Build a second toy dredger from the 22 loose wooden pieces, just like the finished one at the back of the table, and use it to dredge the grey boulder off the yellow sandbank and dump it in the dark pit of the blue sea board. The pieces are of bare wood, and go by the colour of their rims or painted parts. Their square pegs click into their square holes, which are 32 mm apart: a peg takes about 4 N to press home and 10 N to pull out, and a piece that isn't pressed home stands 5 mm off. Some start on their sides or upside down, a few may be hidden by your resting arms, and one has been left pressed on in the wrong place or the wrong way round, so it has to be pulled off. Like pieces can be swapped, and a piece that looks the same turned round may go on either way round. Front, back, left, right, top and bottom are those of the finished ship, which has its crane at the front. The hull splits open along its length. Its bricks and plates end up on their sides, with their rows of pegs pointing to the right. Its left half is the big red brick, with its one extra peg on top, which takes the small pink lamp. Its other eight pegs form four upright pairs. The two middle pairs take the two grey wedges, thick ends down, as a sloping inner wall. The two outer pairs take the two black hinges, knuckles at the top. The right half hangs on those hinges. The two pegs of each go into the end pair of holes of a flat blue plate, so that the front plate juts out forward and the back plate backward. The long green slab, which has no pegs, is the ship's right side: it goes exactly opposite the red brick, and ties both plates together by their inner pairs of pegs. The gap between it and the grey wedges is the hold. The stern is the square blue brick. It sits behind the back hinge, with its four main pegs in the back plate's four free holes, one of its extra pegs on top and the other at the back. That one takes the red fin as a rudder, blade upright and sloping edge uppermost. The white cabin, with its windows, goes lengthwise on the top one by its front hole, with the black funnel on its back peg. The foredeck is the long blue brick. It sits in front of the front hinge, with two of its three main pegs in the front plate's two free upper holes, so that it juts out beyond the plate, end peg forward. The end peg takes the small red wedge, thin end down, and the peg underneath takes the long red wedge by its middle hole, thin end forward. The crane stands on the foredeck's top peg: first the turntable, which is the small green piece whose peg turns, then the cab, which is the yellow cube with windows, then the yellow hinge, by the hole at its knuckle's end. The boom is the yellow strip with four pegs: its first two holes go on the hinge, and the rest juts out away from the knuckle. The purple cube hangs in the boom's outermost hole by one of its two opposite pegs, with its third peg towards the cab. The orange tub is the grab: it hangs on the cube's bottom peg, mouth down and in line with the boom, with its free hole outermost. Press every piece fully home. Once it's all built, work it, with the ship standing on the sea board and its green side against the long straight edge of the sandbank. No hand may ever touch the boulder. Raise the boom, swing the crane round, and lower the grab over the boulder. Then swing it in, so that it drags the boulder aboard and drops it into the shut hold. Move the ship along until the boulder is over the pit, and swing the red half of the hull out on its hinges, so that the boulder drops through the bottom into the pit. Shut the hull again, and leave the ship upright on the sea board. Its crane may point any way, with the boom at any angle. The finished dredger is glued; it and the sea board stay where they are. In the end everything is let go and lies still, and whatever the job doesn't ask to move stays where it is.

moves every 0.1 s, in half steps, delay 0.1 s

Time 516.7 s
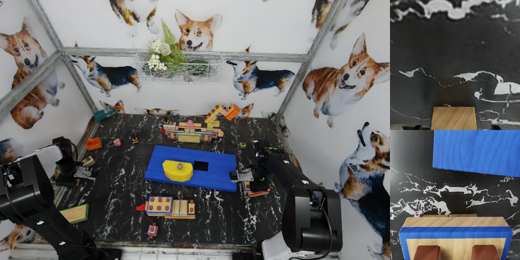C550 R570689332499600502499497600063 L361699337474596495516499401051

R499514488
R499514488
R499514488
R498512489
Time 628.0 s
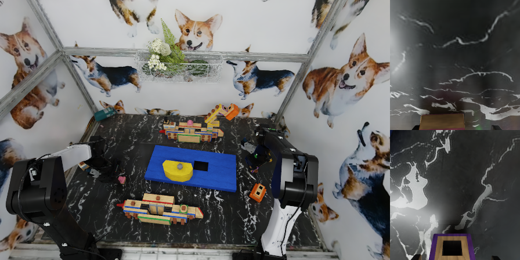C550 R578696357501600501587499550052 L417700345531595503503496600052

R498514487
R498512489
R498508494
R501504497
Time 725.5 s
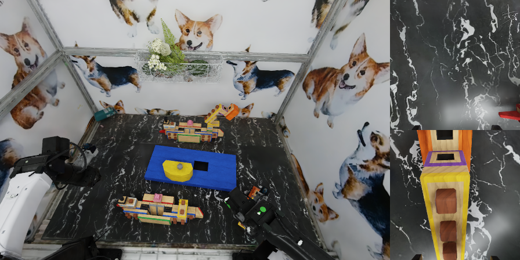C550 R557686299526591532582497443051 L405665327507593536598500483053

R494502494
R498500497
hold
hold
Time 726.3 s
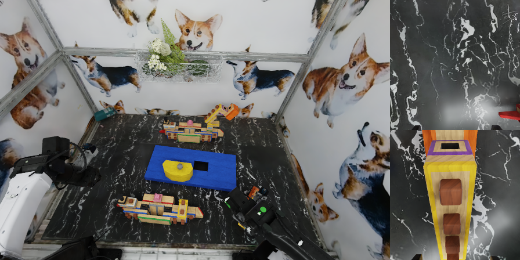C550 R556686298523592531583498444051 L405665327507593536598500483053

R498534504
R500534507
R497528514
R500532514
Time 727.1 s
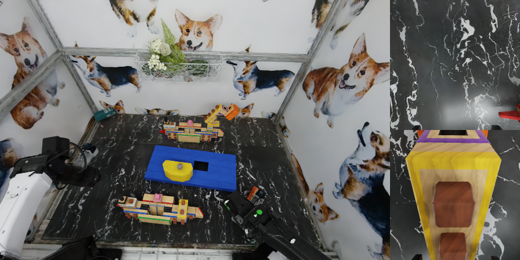C550 R556694299523592532584498447051 L405665327507593536598500483053

R503522508
R503524508
R502516506
R499510506
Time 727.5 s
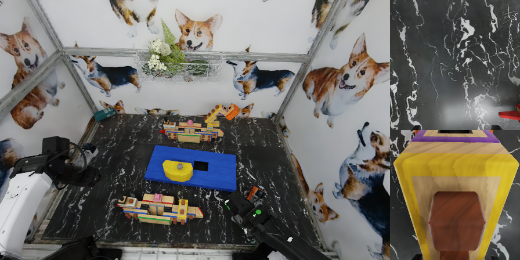C550 R557697300523592532584498447051 L405665327507593536598500483053

R498506504
R499506503
R500506500
R502506499
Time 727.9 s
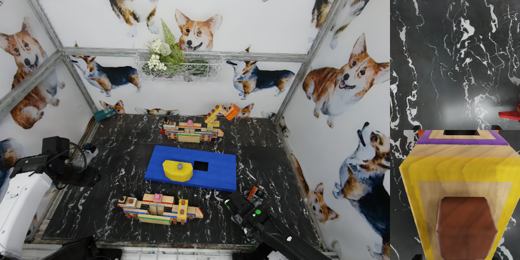C550 R556697300522592532585498447051 L405665327507593536598500483053

R502506499
R502504499
hold
hold
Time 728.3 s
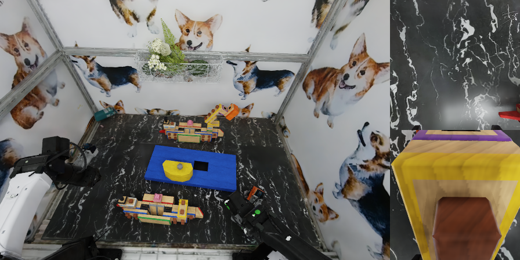C550 R556698300522592532585498447051 L405665327507593536598500483053

R500500500500500500460
R500500500500500500460
R500500500500500500467
R500500500500500500469
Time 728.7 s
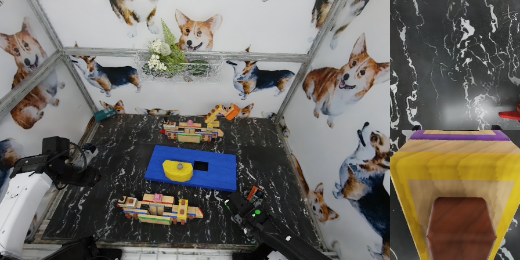C550 R556698300522592532585498447032 L405665327507593536598500483053

R500500500500500500469
R500500500500500500469
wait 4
R500468500
R500436500
R497392507504500502490
R495362513512502507490
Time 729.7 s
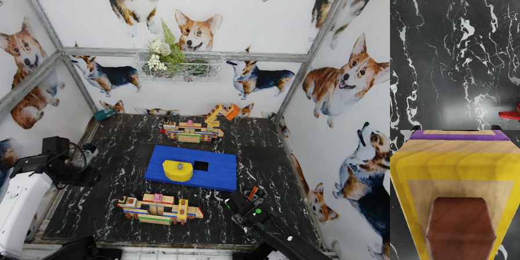C550 R556694300522592531584498447032 L405665327507593536598500483053

R502344506516502509490
R510342491514502507490
R516338477514486503490
R513334469512470497490
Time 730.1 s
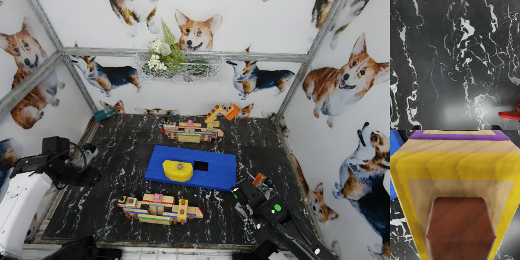C550 R554670303515590542584511446032 L405665327507593536598500483053

R498346472507434481490
R481362479504404466490
R462392490499382452490
R451412499501374444490
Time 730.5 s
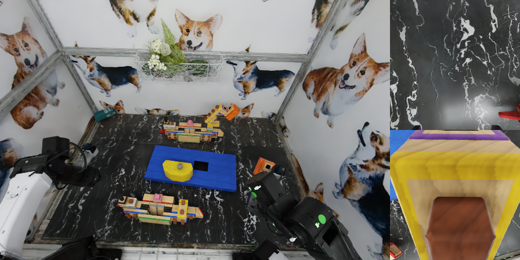C550 R553644301505585552596510475032 L405665327507593536598500483053

R443426505504370442490
R438428508508368444490
R432432510514368445490
R425434510516368446490
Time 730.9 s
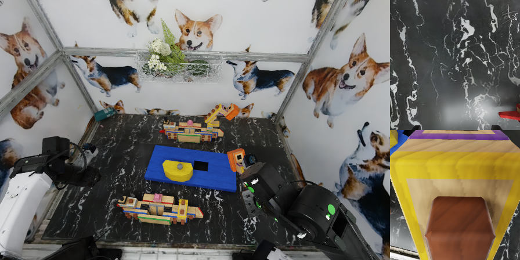C550 R545633302496585552591482537032 L405665327507593536598500483053

R418442507519366446490
R414444505523368448490
R410450503526368449490
R408452499527368450490
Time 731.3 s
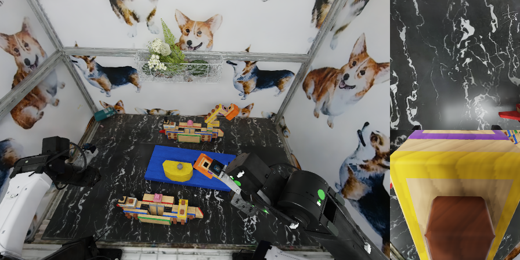C550 R533626304486585550542459581032 L405665327507593536598500483053

R405456494528370452490
R401460492531370453490
R396472486531368453490
R394480482531370453490
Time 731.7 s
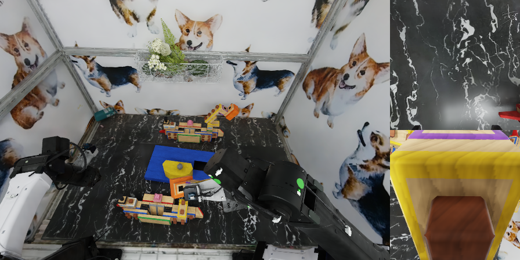C550 R519622304478585547474448582032 L405665327507593536598500483053

R387496480531370453490
R381508477528370452490
R389548478519382449490
R394580480510394447490
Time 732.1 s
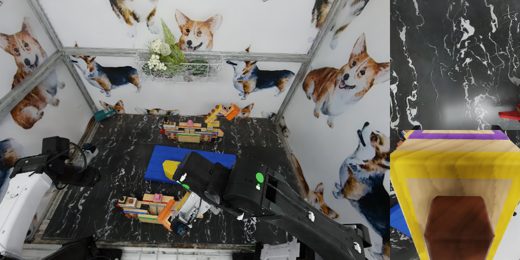C550 R503625303476588540419459541032 L405665327507593536598500483053

R428614486498428451490
R457638490489456452490
R484634491486478461490
R493620490486486468490
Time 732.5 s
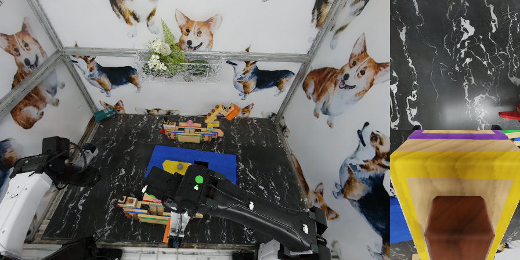C550 R494645302492595531401488511032 L405665327507593536598500483053

R495586489489492481490
R493562490493494490490
R490532492496496498490
R492514491
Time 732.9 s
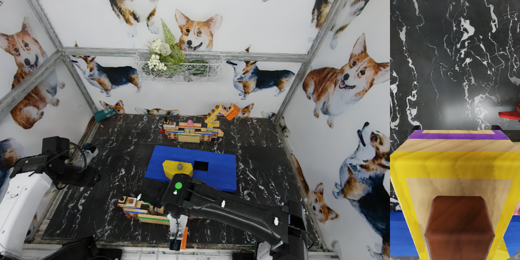C550 R494660301503596527400501508032 L405665327507593536598500483053

R492502491
R494502492
R498502489
R498502489
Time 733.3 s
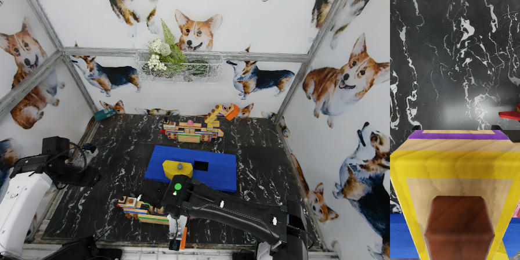C550 R493660302502596527400500508032 L405665327507593536598500483053

R499502491
R501502494
hold
hold
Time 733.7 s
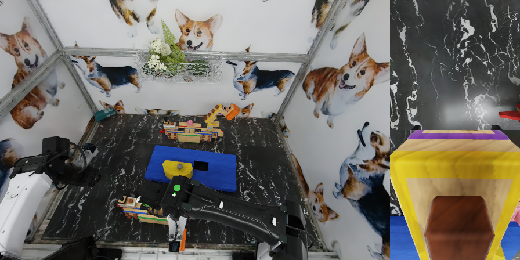C550 R493661301501597526400500507032 L405665327507593536598500483053

hold
R503506498498500497490
R504510495
R501510494
R502514496
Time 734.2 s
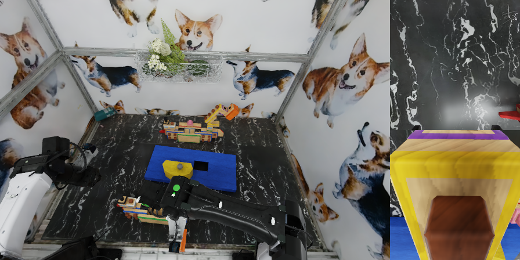C550 R493661300502597525400501506032 L405665327507593536598500483053

R501516497
R500518500
R496514501
R494510502
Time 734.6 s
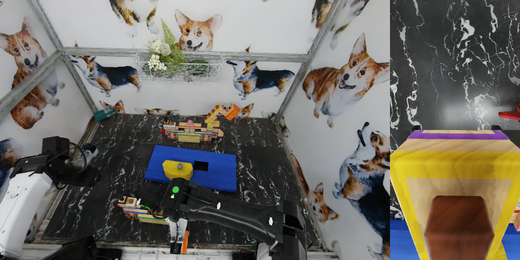C550 R494664300504597524400503506032 L405665327507593536598500483053

R494506502
R494502502
R494500502
R496500501
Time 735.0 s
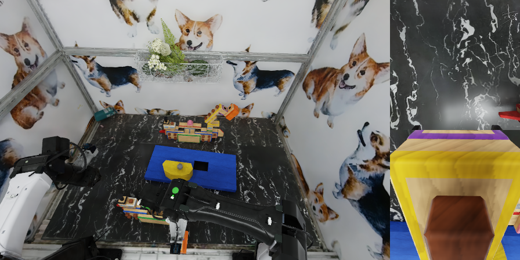C550 R493665300504597524400503506032 L405665327507593536598500483053

R496500501
hold
hold
hold
hold
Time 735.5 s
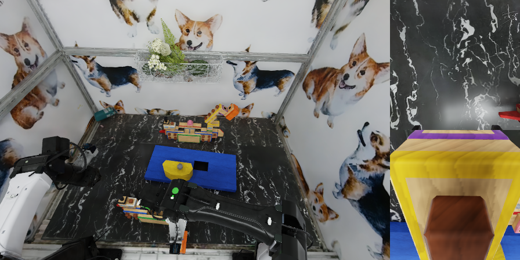C550 R493665300503597525400502506032 L405665327507593536598500483053

hold
R500508500498502497490
R498518501497502495490
R498520501496502493490
R498524501497500492490
R502532496493502493490
R506538491489502495490
R510540486487502495490
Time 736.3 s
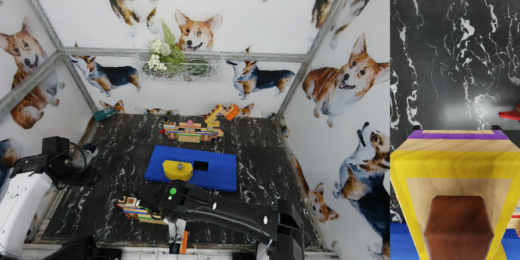C550 R493667300505597525400504506032 L405665327507593536598500483053

R512544482483502492490
R513544479481500489490
R515548476479500487490
R515552473478500486490
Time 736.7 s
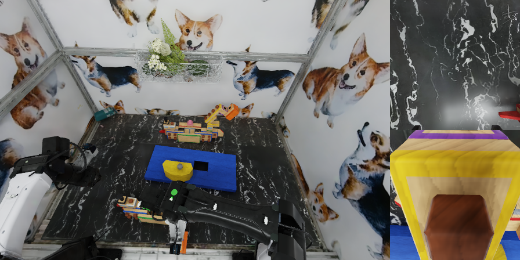C550 R493668300504597525400503506032 L405665327507593536598500483053

R518556469474500483490
R519562468473502482490
R520564465472502480490
R520564465472500480490
R520564465472500480490
R521564467472502480490
R521564467472502480490
R521564467472502480490
R520564465472500480490
R520564465472500480490
R520564465472500480490
R510530483486500490490 L524470500507514500482
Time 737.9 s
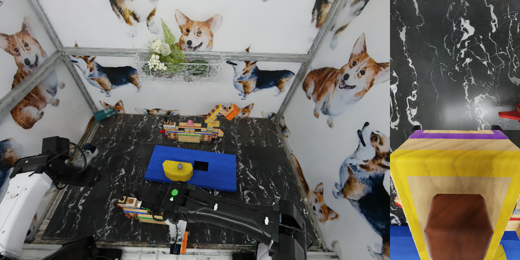C550 R493668300504597525400503506032 L405665327507593536598500483053

R500496500503500501490 L550438500513530501482
R500498500501500502523 L604428490519562499491
R501498502500500500523 L648434480522588497500
R501468497500502500521 L672476454514606495500
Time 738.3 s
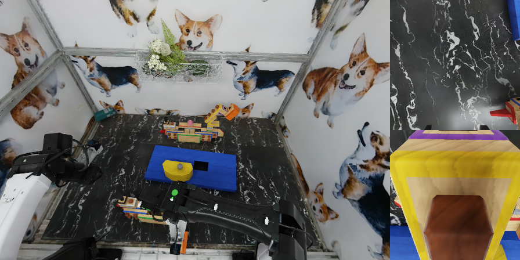C550 R493668300504597525400503506042 L413657327512590541594503465035

R502436492 L674506440508612494500
R522404514500526510500 L666532424506614494500
R546394536497550517500 L657548411504614495500
R587424564494582523500 L643562404504610492500
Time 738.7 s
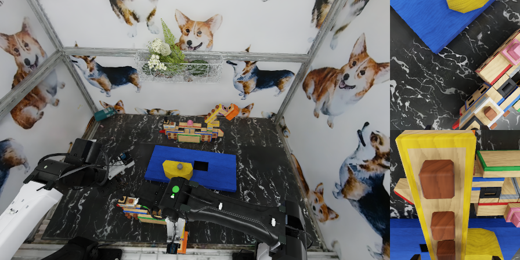C550 R492659300500597525401497511053 L440659317536589529558503419035

R612444584493604529500 L633568403505606489500
R621470583492616532500 L603586416500586490500
R618492575491620533500 L581596434499568491500
R614510565492620534500 L554582459498546494500
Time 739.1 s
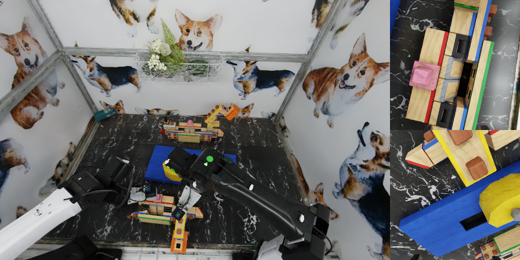C550 R510651314499597523421485560053 L458672301546589504509500400035

R611512560494622538500 L540562473500532493500
R609510554499622542500 L531526489503520491500
R607508551502622542500 L521510495503512491500
R607512541505622543500 L515502497500508493500
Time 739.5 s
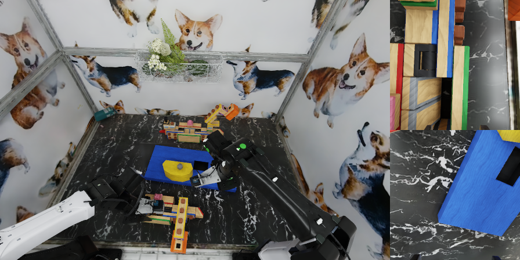C550 R532655323499598520477481595053 L462682297546589496494499400035

R607514537506622542500 L510502493498506494500
R606514525509624542500 L508504490498506497500
R607512522512624543500 L506504491496506498500
R605512513515622540500 L503504491496504498500
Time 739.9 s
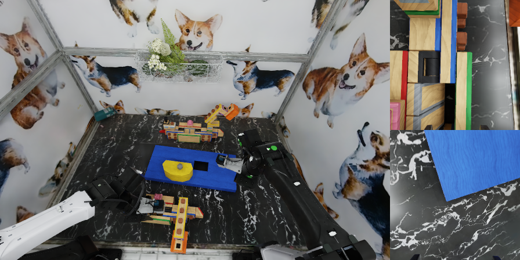C550 R552660325496598522544482588053 L463682298548588497493500400035

R607512508517622539500 L503504493
R592510503517610537500 L501502494
R580508501520598533500
R555502504520574525500
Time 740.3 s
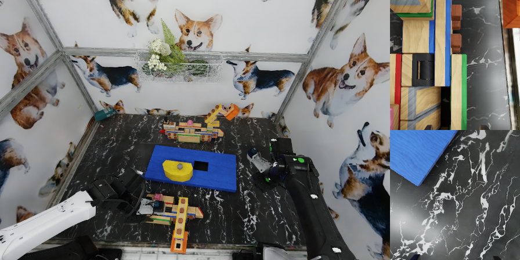C550 R569664323497596528589490544053 L463682297549587495491499400035

R541498506518556519500
R521490513516532513500
R511488517513518508500
R506488516511508505500
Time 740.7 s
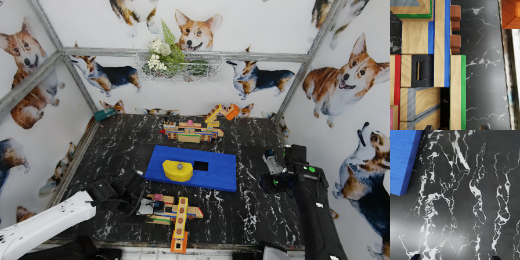C550 R575666322497594533599497517053 L463682297549587495491499400035

R505488514508504502500
R506490513507504500500
R506490513507504500500
R505490511507502500500
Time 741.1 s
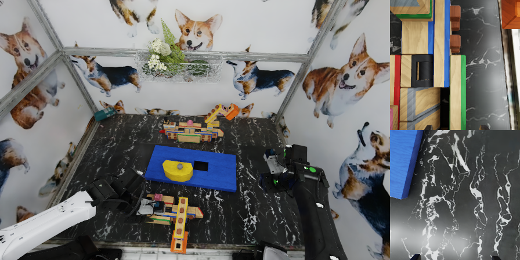C550 R575665322496594534599499515053 L463682297549587495491499400035

R504490509506502498500
R502492506
R502494503
R501494502
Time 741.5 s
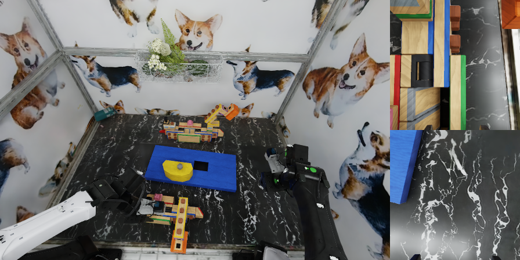C550 R575665323497593536599498514053 L463682297549587495491499400035

hold
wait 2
L506518498
L512534499
L512532499
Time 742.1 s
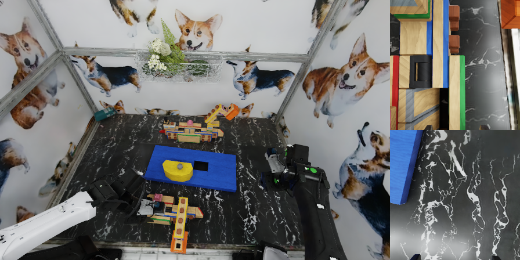C550 R575665323497593537599498514053 L464683296549587494490499400035

L514530507
L517526510
L515528512
L512526511
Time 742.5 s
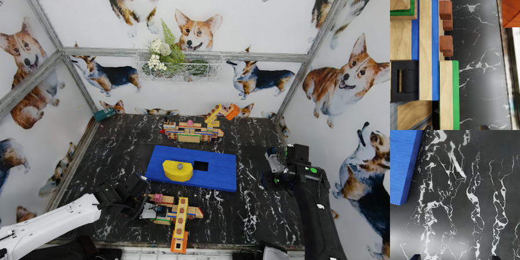C550 R575664324497593537599498514053 L465688295549587493489498401035

L512518514
L511516512
L509516510
L507520510
